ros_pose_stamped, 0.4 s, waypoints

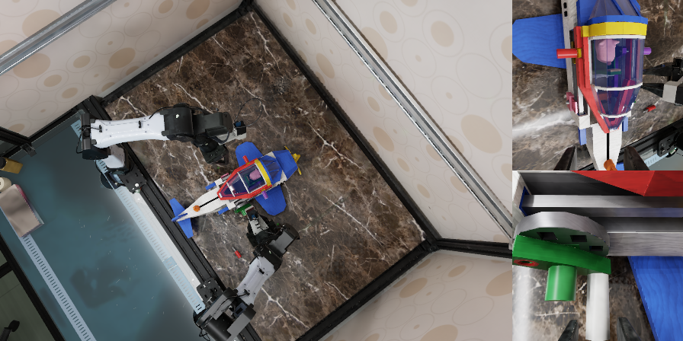R 274 -131 47, 10 71 -70, 99 -14 0, 28. L 303 74 241, 11 -44 -89, -16 -89 42, 34. Camera 262 -157 1346, 9 12 -99, 81 -59 0
right_pose: {position: {x: 0.2742, y: -0.1312, z: 0.0467}, orientation: {x: -0.695, y: -0.607, z: -0.292, w: 0.253}}
right_gripper: {position: 0.0284}
left_pose: {position: {x: 0.3027, y: 0.0737, z: 0.2411}, orientation: {x: 0.971, y: -0.065, z: 0.069, w: 0.220}}
left_gripper: {position: 0.0339}

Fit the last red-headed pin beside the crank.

right_pose: {position: {x: 0.2331, y: -0.1878, z: 0.0767}, orientation: {x: -0.688, y: -0.640, z: -0.254, w: 0.231}}
right_gripper: {position: 0.0291}
left_pose: {position: {x: 0.3033, y: 0.0737, z: 0.2399}, orientation: {x: 0.971, y: -0.068, z: 0.067, w: 0.221}}
